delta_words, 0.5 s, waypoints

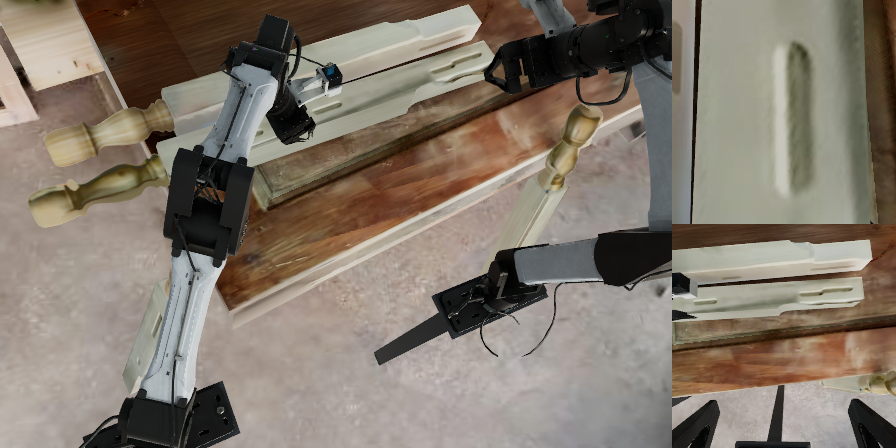R 379 585 510, -21 88 43, 92 2 40, 95. L 88 858 551, 45 87 18, 44 -5 -89, 58. Camera 896, 17 91 38, 98 -18 0

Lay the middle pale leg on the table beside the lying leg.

R right 0 L left 12 down 21 away 8 tipaway 1 ccw 2 tipleft 3 close 41
